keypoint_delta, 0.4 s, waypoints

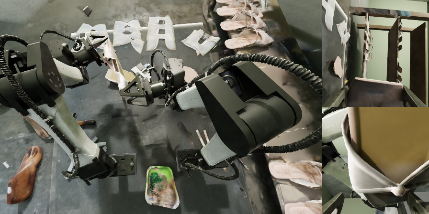R -104 428 167, -96 5 -28, 4 100 5, 93. L -202 452 417, 83 -2 56, -5 -100 4, 76. Camera 745, 4 95 30, 100 -4 0

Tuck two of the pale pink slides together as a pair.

R501504497497497502502506494 L500500500501525499499475501
